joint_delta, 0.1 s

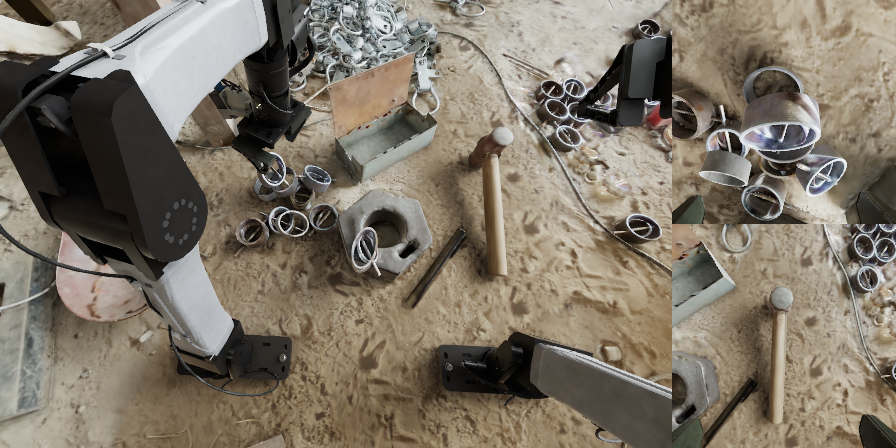R joints -12 77 98 -83 -6 -12, 280 -271 307, 49 1 -87, 2 -100 1, 92. L joints -13 114 103 -84 -8 -79, 352 170 129, -6 16 -99, 91 -41 -12, 91. Camera 38 26 542, 38 6 -92, 5 -100 -4

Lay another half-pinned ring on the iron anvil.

L505504494509476502501
